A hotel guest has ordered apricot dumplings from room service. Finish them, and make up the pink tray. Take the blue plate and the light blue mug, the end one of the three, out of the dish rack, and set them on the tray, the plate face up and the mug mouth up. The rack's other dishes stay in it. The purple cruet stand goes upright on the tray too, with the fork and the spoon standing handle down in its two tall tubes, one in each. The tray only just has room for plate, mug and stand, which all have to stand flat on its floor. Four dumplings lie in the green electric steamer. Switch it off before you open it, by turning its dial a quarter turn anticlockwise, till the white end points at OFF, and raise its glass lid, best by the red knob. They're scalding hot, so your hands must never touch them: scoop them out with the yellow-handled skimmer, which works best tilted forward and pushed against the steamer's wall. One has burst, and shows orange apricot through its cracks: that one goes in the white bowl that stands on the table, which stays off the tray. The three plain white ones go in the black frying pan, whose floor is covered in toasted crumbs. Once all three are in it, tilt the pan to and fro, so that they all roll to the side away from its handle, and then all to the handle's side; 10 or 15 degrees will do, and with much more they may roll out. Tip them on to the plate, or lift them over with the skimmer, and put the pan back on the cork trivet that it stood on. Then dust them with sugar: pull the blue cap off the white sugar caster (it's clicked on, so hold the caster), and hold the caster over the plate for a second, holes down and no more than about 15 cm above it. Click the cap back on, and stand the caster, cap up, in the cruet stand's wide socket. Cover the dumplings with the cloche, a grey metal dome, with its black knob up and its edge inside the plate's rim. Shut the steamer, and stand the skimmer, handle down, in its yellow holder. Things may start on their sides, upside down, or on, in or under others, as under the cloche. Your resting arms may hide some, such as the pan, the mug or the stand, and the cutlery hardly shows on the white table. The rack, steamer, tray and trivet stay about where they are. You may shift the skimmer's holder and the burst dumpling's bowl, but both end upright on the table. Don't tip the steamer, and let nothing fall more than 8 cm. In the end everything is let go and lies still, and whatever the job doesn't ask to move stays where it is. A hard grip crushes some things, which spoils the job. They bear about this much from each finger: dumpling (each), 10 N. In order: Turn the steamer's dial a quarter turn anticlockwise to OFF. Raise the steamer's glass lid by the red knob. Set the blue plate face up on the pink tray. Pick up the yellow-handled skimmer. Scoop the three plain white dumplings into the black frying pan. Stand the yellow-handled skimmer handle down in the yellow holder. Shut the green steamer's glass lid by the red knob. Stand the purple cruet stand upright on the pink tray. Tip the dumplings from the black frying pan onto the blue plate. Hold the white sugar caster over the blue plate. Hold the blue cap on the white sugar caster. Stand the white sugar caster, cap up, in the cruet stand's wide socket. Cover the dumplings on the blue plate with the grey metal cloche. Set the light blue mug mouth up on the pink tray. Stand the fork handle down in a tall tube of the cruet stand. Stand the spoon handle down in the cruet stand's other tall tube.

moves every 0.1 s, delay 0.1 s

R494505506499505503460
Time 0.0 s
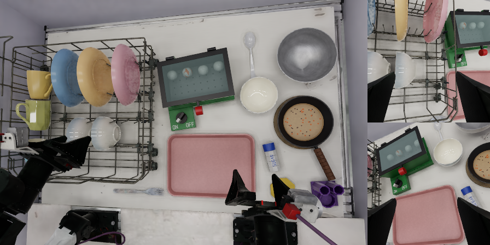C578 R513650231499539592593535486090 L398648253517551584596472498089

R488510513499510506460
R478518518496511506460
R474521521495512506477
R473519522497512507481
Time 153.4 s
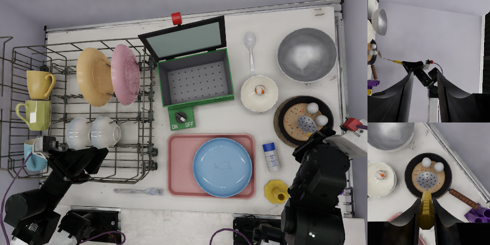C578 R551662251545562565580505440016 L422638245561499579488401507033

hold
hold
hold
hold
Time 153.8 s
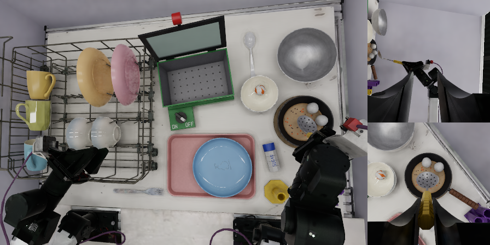C578 R551662251545562565580505440016 L422638245561499579488401507033

hold
hold
hold
hold
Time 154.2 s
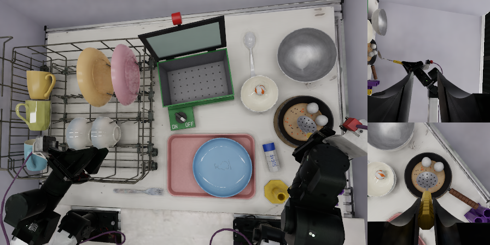C578 R551662251545562564580505440016 L422638245561499579488401507033

hold
hold
hold
hold
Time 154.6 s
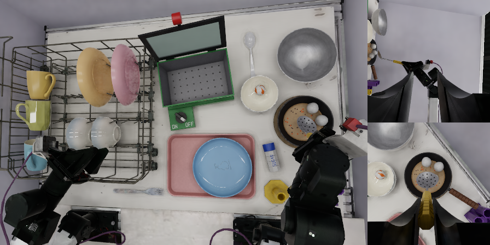C578 R551662251545562564580505440016 L422638245561499579488401507033

hold
hold
hold
hold
hold
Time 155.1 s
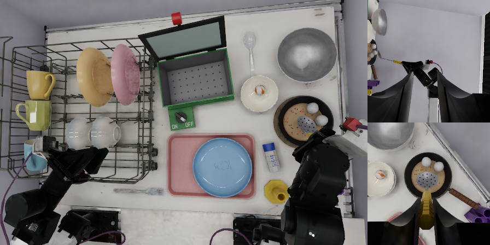C578 R551662251545562564580505440016 L422638245561499579488401507033

hold
hold
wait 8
R486499502501499508490 L503497509500493497525
R472499503503498516490 L507494519501486495525
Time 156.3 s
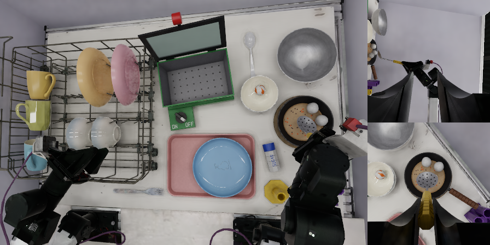C578 R550662251544562564580505440016 L422638246560499580488401507041

R459494506505496521490 L519496524499483494518
R453487508506494523490 L526495526499483493500
R460483508506495520490 L521493524499485493500
R461479509507495520490 L520487524500484491500
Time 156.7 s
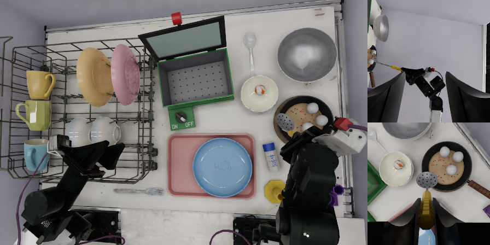C578 R540662253531566569581520444016 L431643250554503584488401511058

R460480508507496521490 L520482524501483490500
R462482507506496519490 L523481521501485490500
R462481508506495519490 L527488519500488492500
R464480508506496518490 L528491516500491494500
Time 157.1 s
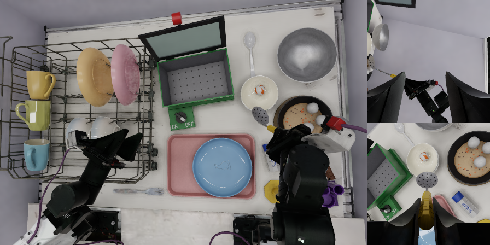C578 R529659256516565574578537450016 L441645256545505589484402513058

R464478509507495518490 L534492514499494494500
R471480508506496515490 L527491510500495495500
R468477510507496517490 L514490506501496495500
R463473512509495519490 L502488503502496495500
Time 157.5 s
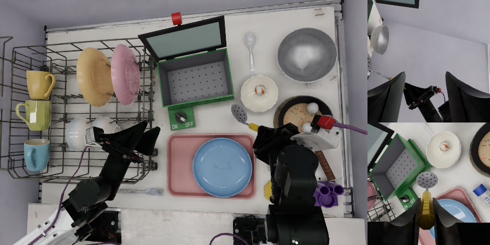C578 R520657257504565576574550454016 L451647259541507591483403515058

R463472513509495518490 L498486502502497495500
R459470514510494519490 L499487501501498496500
R458470515511495521490 L500488501501499496500
R463472514510495519490 L501489501501499496500
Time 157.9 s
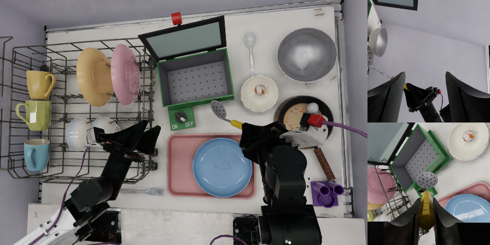C578 R508652259489559580566565462016 L451646260539505592481403514058

R461472514510495521490 L501491500501499497500
R460475513509494522490 L501494500
R462480512508494519490 L501497499
R459482511507493520490 L500498500
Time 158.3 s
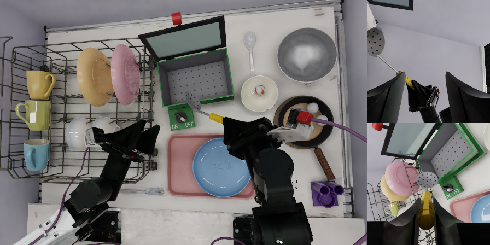C578 R498646262477549584556577470016 L451644260538504592479403513058

R457481511508493521490
R464482510507494518490
R463483509506494518490
R466483509506494517490
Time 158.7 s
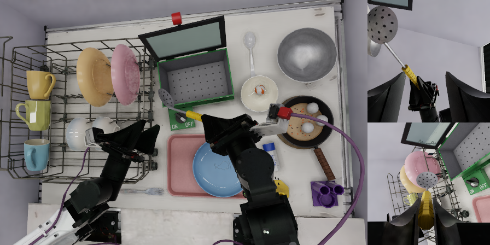C578 R485643264463539584543588478016 L451644260538504592478403513058

R466485508506494517490
R475488506504495513490
R479489506504496511490
R482490505504497509490
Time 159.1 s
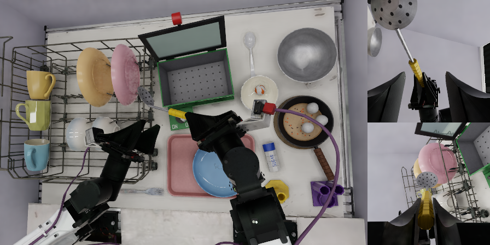C578 R477642266455532584533593482016 L451644260538504592478403513058

R481493504503496508490
R483496503502496507490
R486496504502497506490
R488496503502497506490
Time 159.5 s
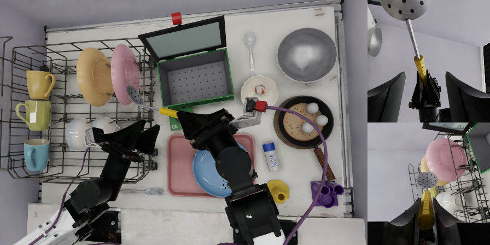C578 R472641266451528583528595485016 L451644260538504592478403513058

R487496503502497506490
R487496503501497505490
R489496502501497505490
R492496502501498503490
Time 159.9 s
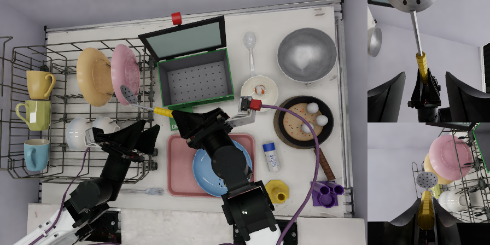C578 R469642267449526582525596485016 L451644260538504592478403513058

R496495502501498503490
R497496501
R497497501
R497497502
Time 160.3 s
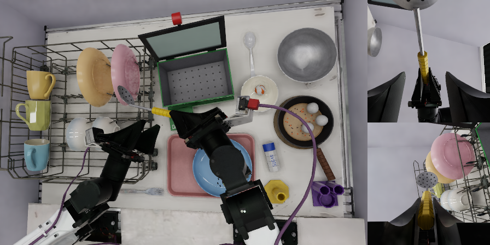C578 R469641267448525582523596486016 L451644260538504592478403513058

R498498502
R499498501
R500497501
R501497501
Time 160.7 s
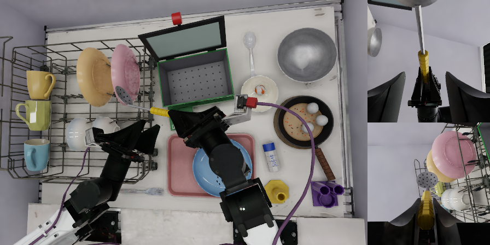C578 R468641267446524581523596486016 L451644260538504592478403513058

R501498501
R501498501
R501498501
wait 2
L503500505500501500500
L506499510500501499500
L508500515
L509503516
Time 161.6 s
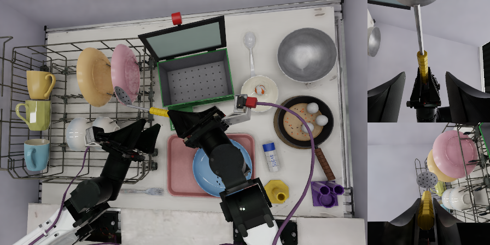C578 R468641267446524581522596486016 L452643261538503592478403512058

L507506515
L506504510
L505502508
L505502508
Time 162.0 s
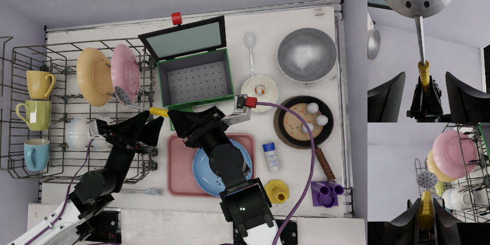C578 R468641267446524581522596486016 L453644265538503592478403513058

L505502509
L504504510
L504504509
L503503506
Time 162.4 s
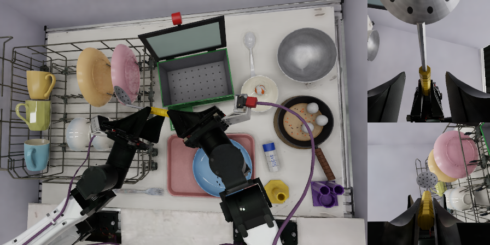C578 R468640267446523581522597487016 L454644268538503592478403512058

L503502504
L503502502
L502502502
L502503502
L502503502
L502503502499500500460
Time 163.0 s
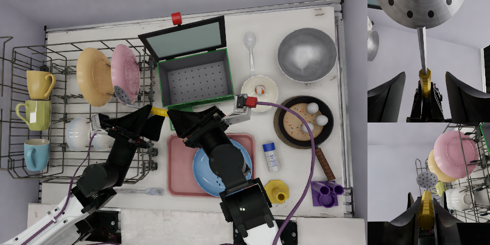C578 R468640267446523581522597487016 L455644269539503592478403513058

L501502501500500500460
L500500500500499500460
L500500500500499500480
L500502500499500500485
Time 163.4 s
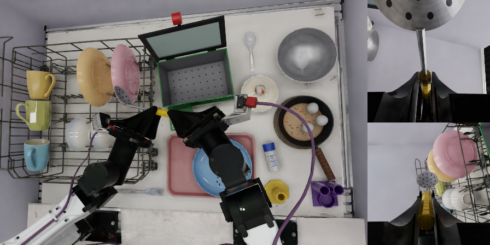C578 R468641267446524581523596486016 L455644269539503592478403512016

L500502500499500500485
L500502500499499500485
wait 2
L499502501
L499502501
L499502501
L499502501
L499502501
L499502501
L499502500
L498502501
L498502501
L499501501
L499501500
R500500500501500500518
R500500500501500500518
R500500500501500500517
